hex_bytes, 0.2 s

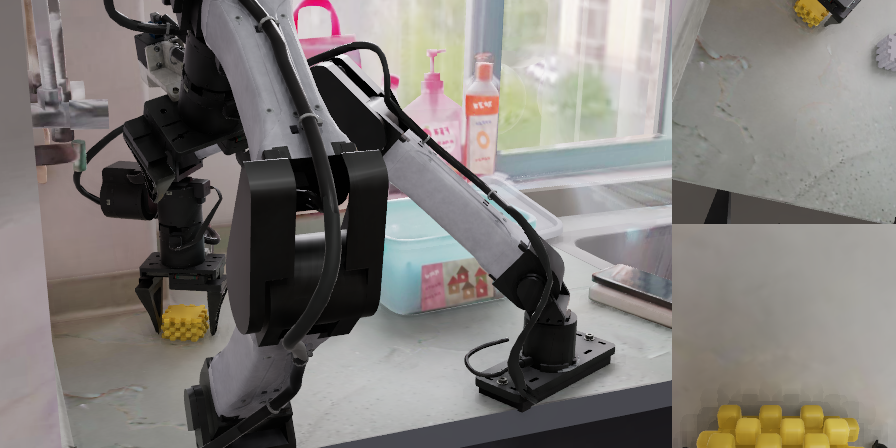R -199 544 1268, 1 100 0, 99 -1 -11, 68. L -130 253 954, -20 79 58, 80 -20 56, 92. Camera 558, 0 30 95, 100 0 0

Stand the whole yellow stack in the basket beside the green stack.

8018057FF7F67F67FF850800800800800800800000
